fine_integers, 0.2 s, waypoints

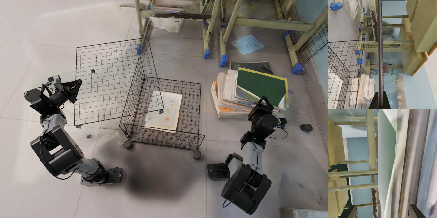R 277 -470 204, 90 -41 -13, -12 5 -99, 61. L 379 377 284, 75 -66 0, 1 1 100, 3. Camera -128 19 960, 46 -3 -89, -5 -100 0
27704,-47018,20414,-10560,16295,-14405,6063,37907,37726,28409,14629,6752,6583,340

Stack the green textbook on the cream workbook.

27697,-46773,19507,-10678,16454,-14123,6008,37896,37706,28403,14629,6749,6581,0
